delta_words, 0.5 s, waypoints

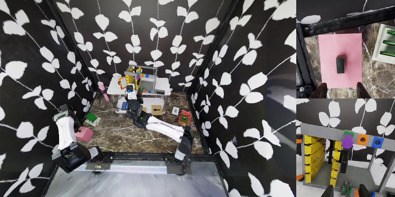R -66 459 453, 11 -8 99, 98 -16 -12, 35. L -523 729 300, -30 95 7, 21 0 98, 39. Camera 908, 2 77 64, 100 -2 0

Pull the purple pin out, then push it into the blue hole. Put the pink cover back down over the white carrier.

R left 6 up 38 away 7 tipaway 5 cw 4 tipleft 9 open 1 L left 4 up 1 near 3 tipaway 1 ccw 1 tipleft 2 open 1
